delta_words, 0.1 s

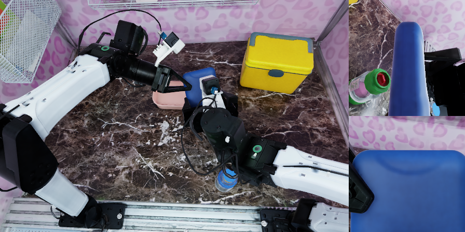R 41 471 298, -22 29 93, 97 -1 23, 89. L -6 447 322, 92 36 -16, 16 -71 -69, 25. Camera 699, -7 88 46, 100 8 0

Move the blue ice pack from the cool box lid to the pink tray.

R right 0 close 37 L down 2 away 1 tipaway 0 close 25
